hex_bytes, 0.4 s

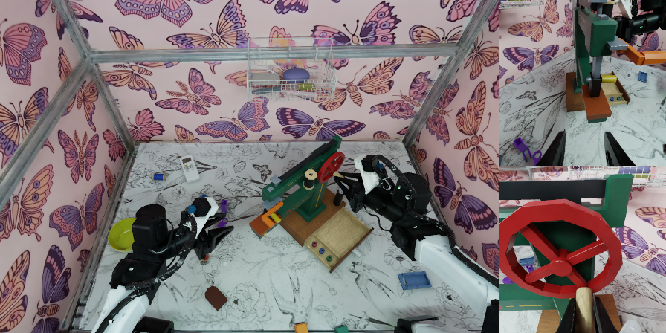R 236 629 475, -63 18 75, 77 2 64, 15. L -70 631 343, 82 25 51, 53 -1 -85, 38. Camera 880, -1 77 64, 100 2 0

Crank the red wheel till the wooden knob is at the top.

9CF8517A6800800800EC680080080080080080098A
